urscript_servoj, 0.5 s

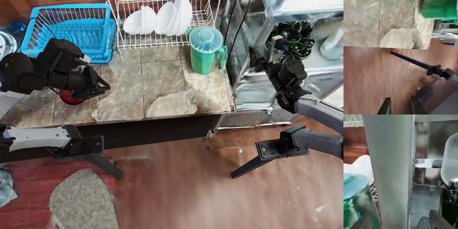R joints 17 60 22 39 6 1, 335 -304 247, 95 31 1, 31 -95 -1, 71. L joints -62 58 84 -80 6 -75, 113 250 311, 25 -54 -81, 24 -77 59, 26. Camera -242 29 930, 39 1 -92, 0 -100 -1
servoj([0.2880, 1.0478, 0.3796, 0.6856, 0.1025, 0.0104]) # right
rq_move(59) # right
servoj([-1.0822, 1.0174, 1.4707, -1.4003, 0.1093, -1.3026]) # left
rq_move(184) # left

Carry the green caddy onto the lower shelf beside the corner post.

servoj([0.3293, 0.7830, 0.3044, 0.5079, 0.1347, 0.0201]) # right
rq_move(56) # right
